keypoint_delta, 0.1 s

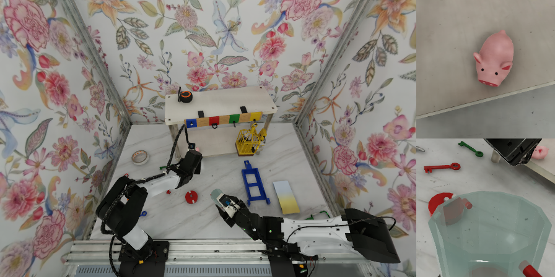R 51 752 274, -59 39 71, 69 -21 69, 52. L -91 787 494, 5 67 74, 99 5 -11, 57. Camera 878, -1 77 64, 100 1 0

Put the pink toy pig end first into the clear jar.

R500500500528492528472509472 L506483508513476516503483516
